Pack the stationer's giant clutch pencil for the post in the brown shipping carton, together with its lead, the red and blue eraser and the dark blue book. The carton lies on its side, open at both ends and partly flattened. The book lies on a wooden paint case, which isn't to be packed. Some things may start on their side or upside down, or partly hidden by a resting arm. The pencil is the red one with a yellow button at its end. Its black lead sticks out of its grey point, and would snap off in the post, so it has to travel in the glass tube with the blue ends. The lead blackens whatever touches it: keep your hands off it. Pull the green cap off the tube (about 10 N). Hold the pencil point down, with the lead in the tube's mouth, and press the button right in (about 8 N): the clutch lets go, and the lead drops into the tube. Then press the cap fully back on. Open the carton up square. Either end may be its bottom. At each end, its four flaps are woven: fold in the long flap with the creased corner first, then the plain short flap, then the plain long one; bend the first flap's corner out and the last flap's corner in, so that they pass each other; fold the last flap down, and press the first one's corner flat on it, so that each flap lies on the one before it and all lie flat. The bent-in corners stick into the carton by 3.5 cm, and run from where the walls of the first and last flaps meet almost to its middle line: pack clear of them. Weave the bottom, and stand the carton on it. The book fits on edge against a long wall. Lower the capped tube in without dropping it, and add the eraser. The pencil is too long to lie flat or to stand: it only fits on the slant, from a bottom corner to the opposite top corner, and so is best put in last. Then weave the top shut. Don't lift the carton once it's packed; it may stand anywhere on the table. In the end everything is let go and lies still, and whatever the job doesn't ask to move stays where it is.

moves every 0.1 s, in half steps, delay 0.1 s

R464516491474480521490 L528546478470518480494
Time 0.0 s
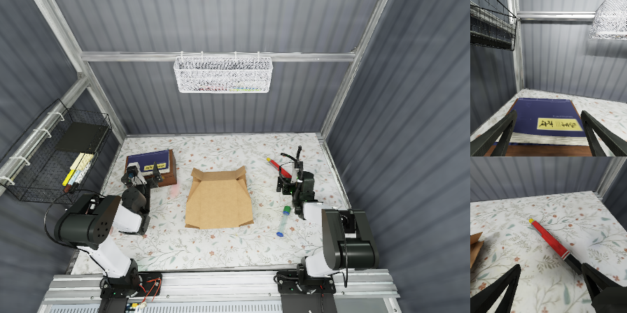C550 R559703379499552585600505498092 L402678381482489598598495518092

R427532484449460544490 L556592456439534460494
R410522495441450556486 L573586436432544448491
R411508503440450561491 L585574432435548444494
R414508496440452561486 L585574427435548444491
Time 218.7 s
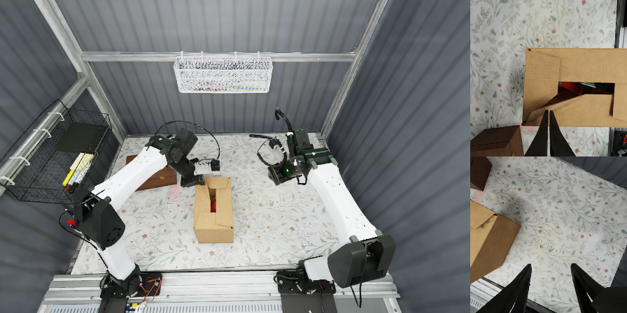C550 R536667360477587543588500547059 L468678357541591504506502400000

L495574493485498517500
L486584486480498521500
L482586481478498522500
L482580481478500522500
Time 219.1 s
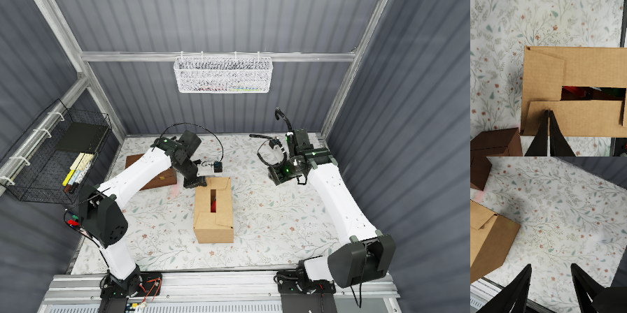C550 R536667360477587543588500547059 L469682358539592504506501400000

L482574481480500519500
L487570484481500516500
L490568485482500514500
L489548478481500512500
L488530470482502509500
L496486480487496505500
L504444490494492500500
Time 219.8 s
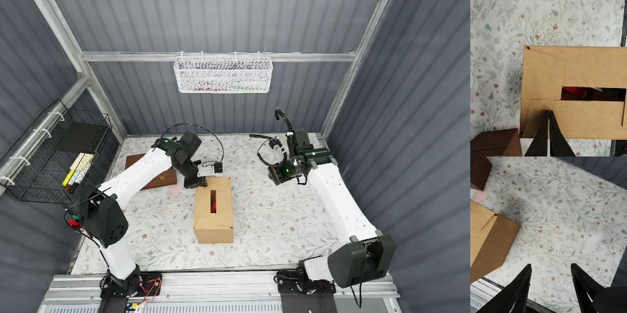C550 R536667360477587543588500547059 L469682357539592503507500400000

L489424500500480496514
L472426505505468491508
L441464492499456496512
L425478489499450496500
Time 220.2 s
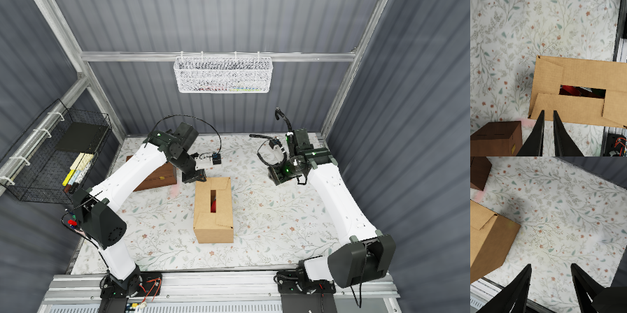C550 R536667360477587543588500547059 L467669358542590511519503402010

L415496491497444497512
L419506498499444496508
L422508503499444496512
L422506505501444497508
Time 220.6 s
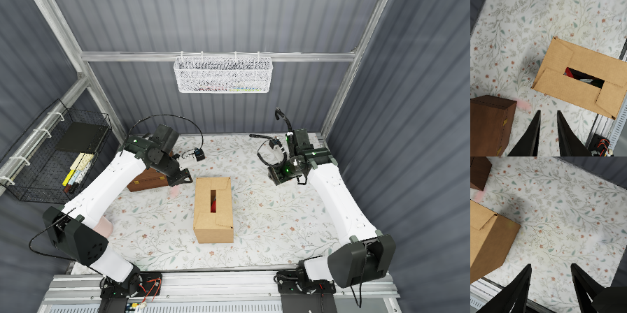C550 R536667360477587543588500547059 L455667355540590520542502409023

L423504507501444497512
L422504505503444497508
L422504505503442497512
L422506505503444497508
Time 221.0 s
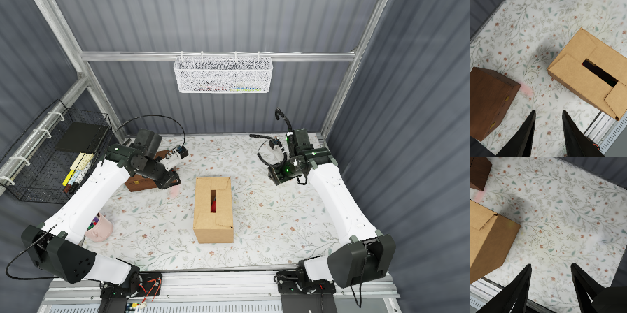C550 R536667360477587543588500547059 L441666355533588533568502427040

L447506506501460497505
L451508507501464497508
L455510507501466497508
L450512505499466498505
